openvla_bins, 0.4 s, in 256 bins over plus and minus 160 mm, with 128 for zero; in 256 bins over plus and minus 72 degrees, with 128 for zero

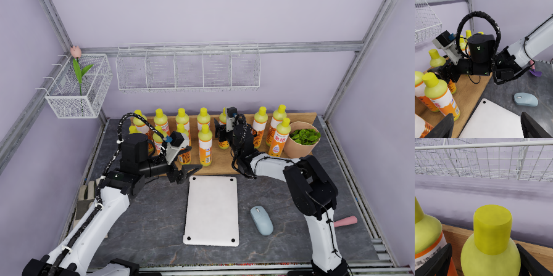R 68 -77 969, -30 -69 66, 95 -23 19, 73. L -44 61 735, 85 -15 50, 46 68 -57, 76. Camera 898, 0 -64 -77

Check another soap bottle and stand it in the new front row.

128 128 127 128 128 128 188 128 128 128 128 128 128 207
